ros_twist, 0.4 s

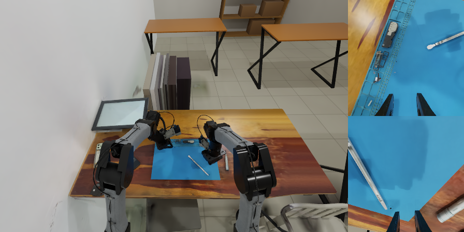R 343 -164 46, -7 -1 -100, 47 -88 -2, 21. L 430 55 84, 16 -53 -84, -95 -31 1, 32. Camera -67 5 823, 69 3 -72, 2 -100 -3

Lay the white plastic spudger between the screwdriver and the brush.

right_twist: {linear: {x: -0.006, y: 0.075, z: -0.010}, angular: {x: 0.01, y: -0.01, z: 0.25}}
right_gripper: {position: 0.021}
left_twist: {linear: {x: 0.000, y: 0.000, z: 0.004}, angular: {x: 0.01, y: 0.00, z: 0.00}}
left_gripper: {position: 0.033}
